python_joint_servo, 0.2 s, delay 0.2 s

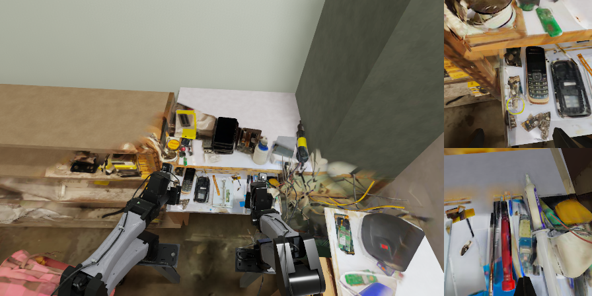R joints 11 63 10 5 13 12, 255 -193 59, 68 -9 -73, -11 -99 2, 0. L joints -18 41 22 -30 -7 -9, 229 164 131, 66 -7 -75, -11 -99 0, 70. Camera -174 -40 1029, 56 1 -83, 6 -100 3
right.servo_j([0.188, 1.096, 0.180, 0.082, 0.230, 0.206])
right.gripper.move(0.000)
left.servo_j([-0.316, 0.713, 0.389, -0.515, -0.123, -0.151])
left.gripper.move(0.070)

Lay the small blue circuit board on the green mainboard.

right.servo_j([0.133, 1.056, 0.174, 0.035, 0.147, 0.144])
